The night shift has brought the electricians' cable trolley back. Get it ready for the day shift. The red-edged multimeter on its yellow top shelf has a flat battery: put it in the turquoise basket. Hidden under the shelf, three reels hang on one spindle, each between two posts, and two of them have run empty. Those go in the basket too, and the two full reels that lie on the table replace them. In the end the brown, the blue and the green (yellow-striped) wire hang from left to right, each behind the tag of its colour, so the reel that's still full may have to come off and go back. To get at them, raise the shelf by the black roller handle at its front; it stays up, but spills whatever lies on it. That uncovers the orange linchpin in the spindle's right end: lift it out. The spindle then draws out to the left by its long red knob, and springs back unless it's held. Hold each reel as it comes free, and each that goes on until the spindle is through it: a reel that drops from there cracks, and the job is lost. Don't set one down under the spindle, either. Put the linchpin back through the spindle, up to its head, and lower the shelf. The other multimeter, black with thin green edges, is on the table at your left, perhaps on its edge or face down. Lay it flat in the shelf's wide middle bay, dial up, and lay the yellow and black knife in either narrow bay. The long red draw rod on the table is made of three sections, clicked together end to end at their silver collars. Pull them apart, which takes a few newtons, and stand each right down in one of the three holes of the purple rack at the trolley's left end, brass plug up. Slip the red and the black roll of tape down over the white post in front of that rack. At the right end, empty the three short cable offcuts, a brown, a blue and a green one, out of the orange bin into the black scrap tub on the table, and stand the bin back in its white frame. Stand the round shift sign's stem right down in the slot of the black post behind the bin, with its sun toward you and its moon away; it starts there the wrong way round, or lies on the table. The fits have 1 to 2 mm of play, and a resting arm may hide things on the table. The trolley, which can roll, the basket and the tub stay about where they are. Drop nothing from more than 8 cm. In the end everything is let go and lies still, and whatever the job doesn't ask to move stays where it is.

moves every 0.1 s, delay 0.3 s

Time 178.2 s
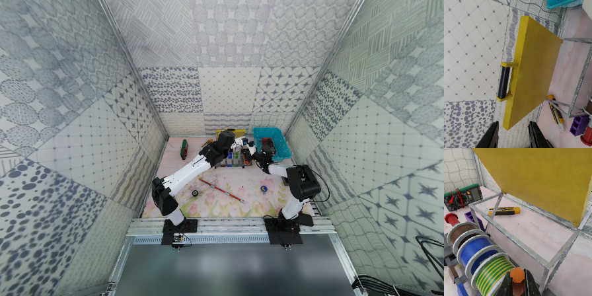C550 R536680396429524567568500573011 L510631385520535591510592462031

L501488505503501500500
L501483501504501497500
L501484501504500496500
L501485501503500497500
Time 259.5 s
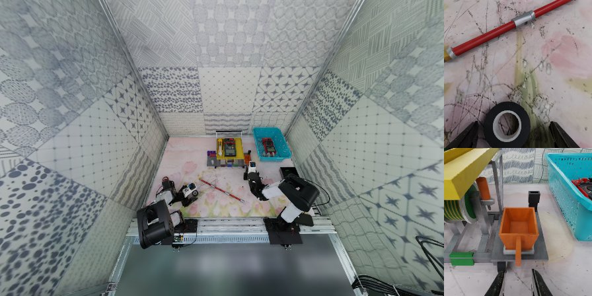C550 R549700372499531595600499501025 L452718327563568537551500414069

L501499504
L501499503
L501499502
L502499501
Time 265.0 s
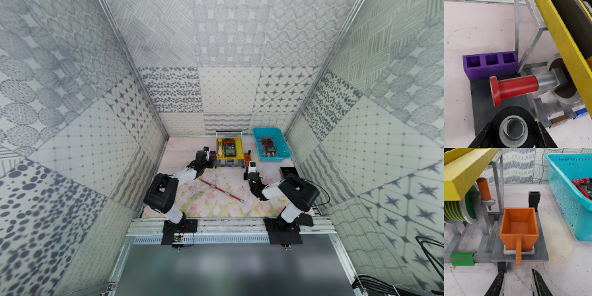C550 R549700372499531595600500502025 L480696385533560573594479475041

L499509499
L500509499
L500506500
L500503500
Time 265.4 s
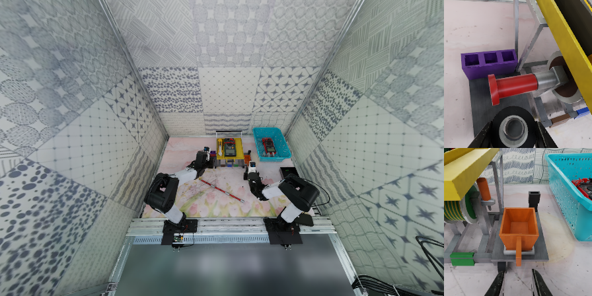C550 R549700372499531595600500502025 L480697385532561573595479476041

L503503499
L505503499499501500490
L505502499
L505502499
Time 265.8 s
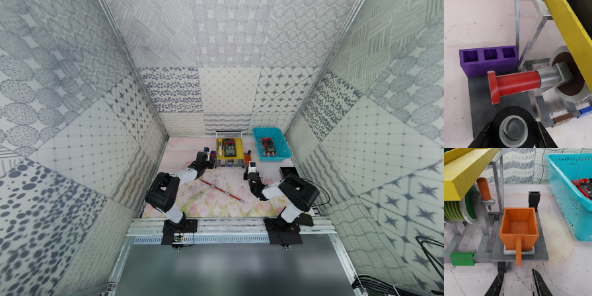C550 R549700372499531595600500502025 L480698385532561573595479476041

L507502498499502499490
L507503498
L506505498498502500490
L505505498498502505490
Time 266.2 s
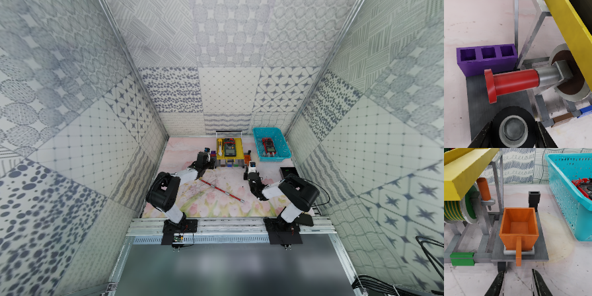C550 R549700372499531595600500502025 L481699385532561573595480476041

L504505497498501509490
L503504497498502508490
L503503497498502506490
L503503497498503503490
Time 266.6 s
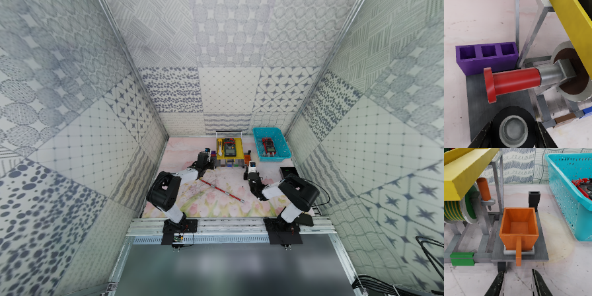C550 R549700372499531595600500502025 L481700385529562573596483477041

L503503497498503502490
L503503497498503502490
L503503497498502502490
L503503498498502501490
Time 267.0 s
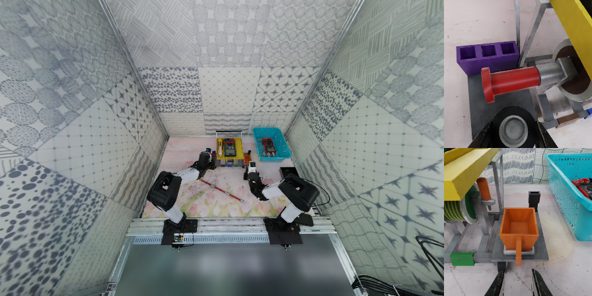C550 R549700372499531595600500502025 L481700385527563573596486477041

L503503497
L503503498
L503502497
L503502498
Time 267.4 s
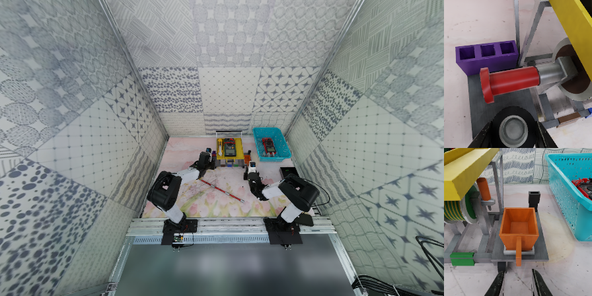C550 R549700372499531595600500502025 L481700385526564572596487476041

L503502498
L502502498
L502502498
L502502498
L502502498
L502501498
L502501498
L502501498
L502501498
L502502498499501502490
L502502498499501505490
L502504498500500509490
L502505498500500512490
L501507499500500512490
L500509499500500510490
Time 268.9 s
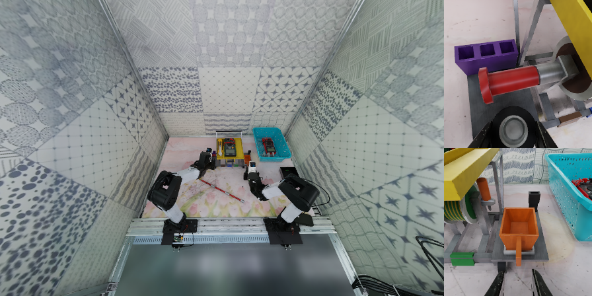C550 R549700372499531595600500502025 L481701385524565572597490476041

L500508499500500507490
L499507500500500504490
L498508501
L498509501501499501490
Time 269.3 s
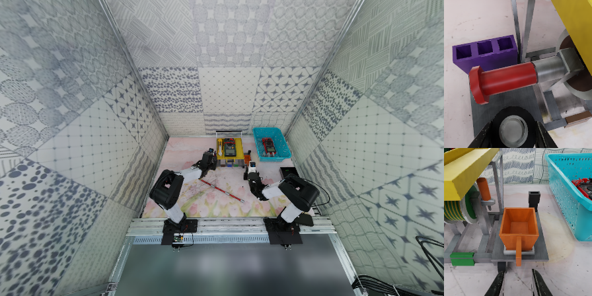C550 R549700372499531595600500502025 L481702385518567572597499476041

L497510502
L497507502
L497504502
L497501502
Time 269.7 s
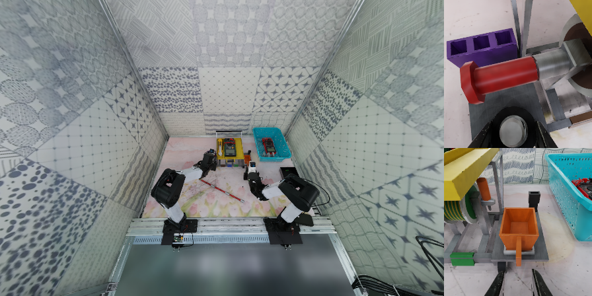C550 R549700372499531595600500502025 L481705385517568571597501476041

L497500501
L497500502
L497500502
L497499501
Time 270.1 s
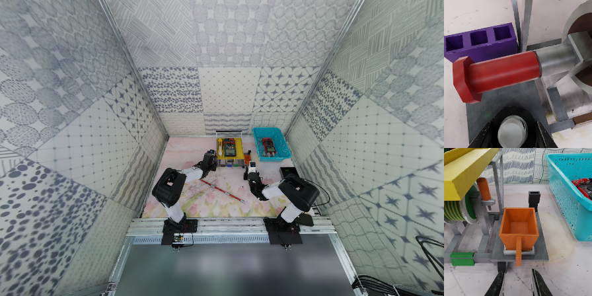C550 R549700372499531595600500502025 L481706385517568572597501476041

L498499501
L498499501
L498499501
L498499501
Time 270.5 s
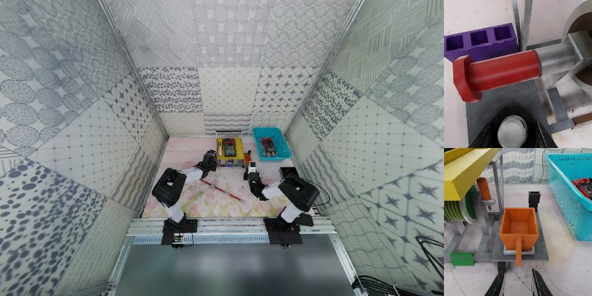C550 R549700372499531595600500502025 L481706385517567572597501476041

L498499501
L498499501
L498499501
L498499501501499501514
L498499501501499501514
L498499501501499501511
L497497504
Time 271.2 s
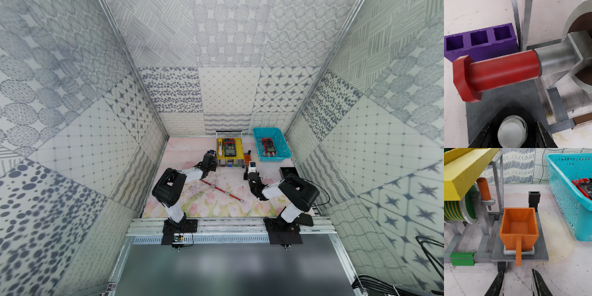C550 R549700372499531595600500502025 L481706385517567572597501476043

L497497504
L497497504
L497490496
L497483487
L494476479
L493469475
L486469475502498499512
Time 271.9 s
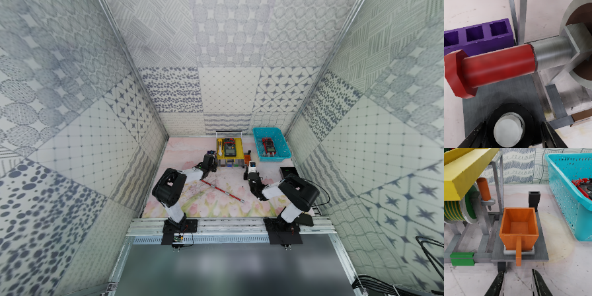C550 R549700372499531595600500502025 L481707383517568571597502475054

L478476475500497499512
L458488471499494500507
L443496468499493500500
L428501466499492500500
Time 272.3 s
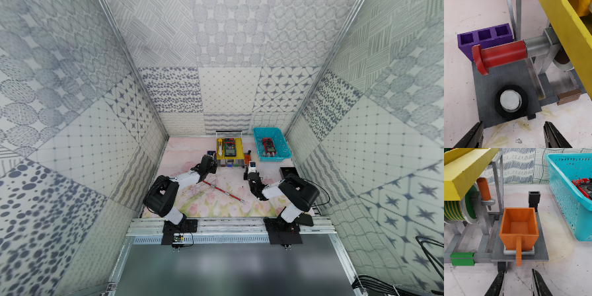C550 R549700372499531595600500502025 L479698375518566573597502474066

L427500466500494499500
L430499467501496499500
L434499466500498500500
L437502464500500500500
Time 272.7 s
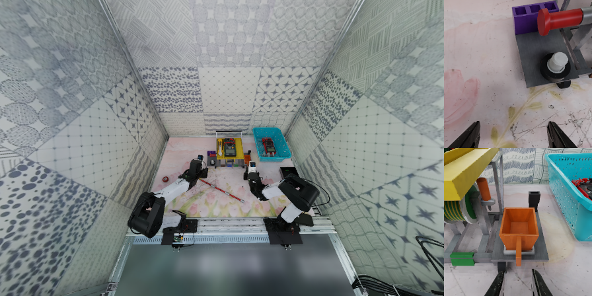C550 R549700372499531595600500502025 L456698365509567574599502486066

L439504463499501500500
L441506462498503499500
L444505463499505499500
L447504464500506499500
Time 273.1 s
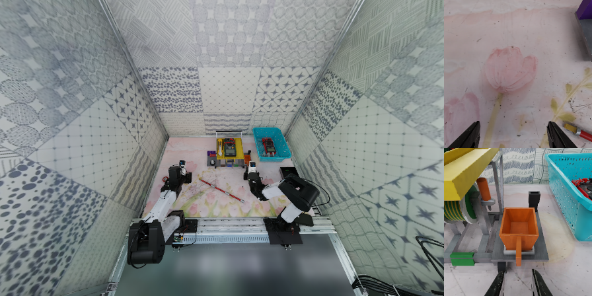C550 R549700372499531595600500502025 L429698354499566575600502499066

L449501467501507499500
L455497477503509499500
L459494486505509501500
L480499504506510501500
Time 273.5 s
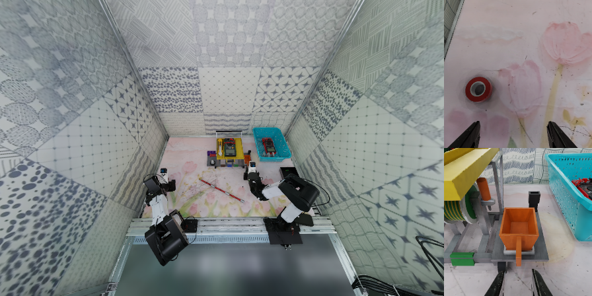C550 R549700372499531595600500502025 L405702340492570571600501510066

L495504519507510502500
L504501521507508502500
L502496515506505502500
L501493508505502501500
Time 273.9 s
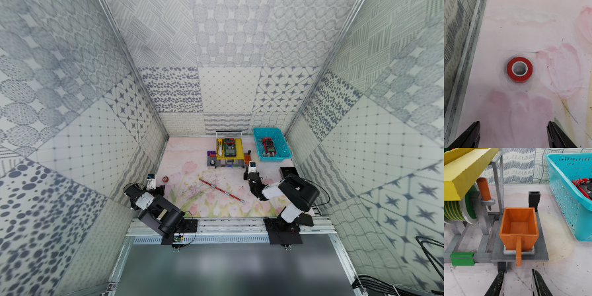C550 R549700372499531595600500502025 L393706337496571571600499507066

L502493505504501500500
L503494504504501499500
L503495503503501499500
L503496502503501498500
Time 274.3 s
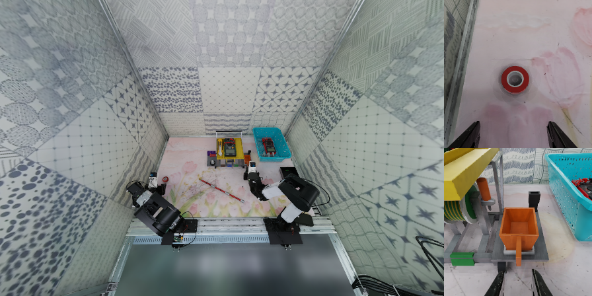C550 R549700372499531595600500502025 L393706340497569572600502503066

L503497502
L502497501
L501498501
hold
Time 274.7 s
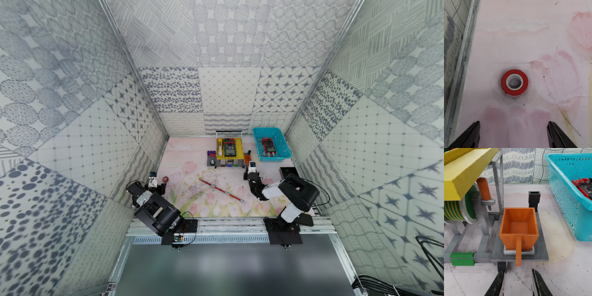C550 R549700372499531595600500502025 L394705341498567574600501502066

hold
hold
L499507508
L498514517
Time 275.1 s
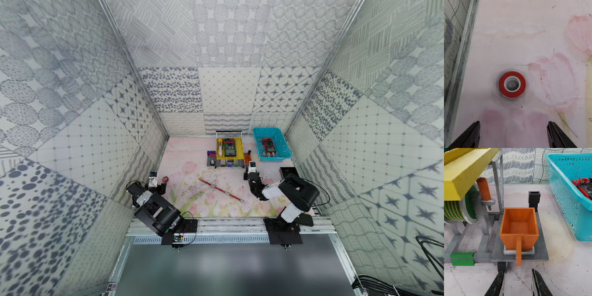C550 R549700372499531595600500502025 L394705341499567575600500501066

L496522523
L494525522
L490520517499496502500
L488514515500496504500
L489512513500496504500
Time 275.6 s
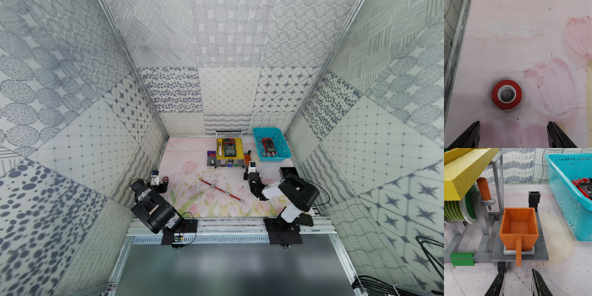C550 R549700372499531595600500502025 L396710347503566575600497499066

L491511509499497503500
L492511507499497502500
L493511506498497502500
L494511505498497502500
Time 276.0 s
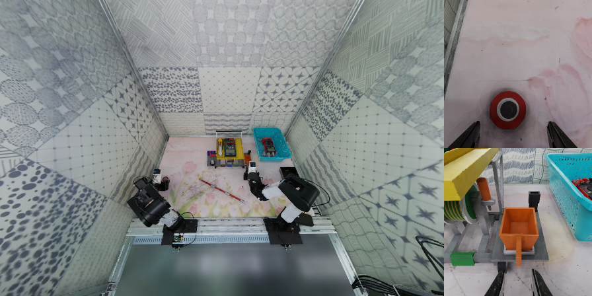C550 R549700372499531595600500502025 L395713351501565576600498500066

L494511506498498502500
L493511506498498502500
L494512506498498502500
L494508505498498502500
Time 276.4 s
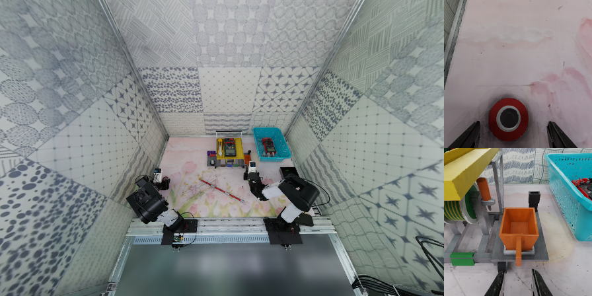C550 R549700372499531595600500502025 L394714353501565576600499500066

L493505503499498503500
L492504501498497503500
L493504501498498502500
L494505500498498502500
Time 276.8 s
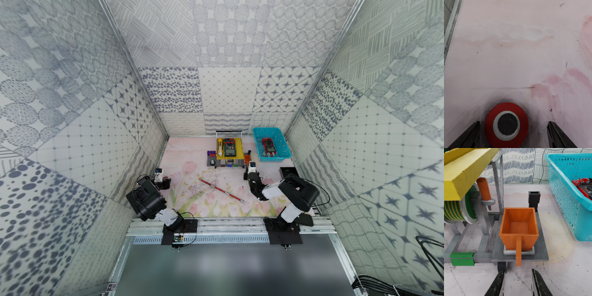C550 R549700372499531595600500502025 L394716354501565576600498500066

L494505500498498502500
L495504501
L496502501
L497500501
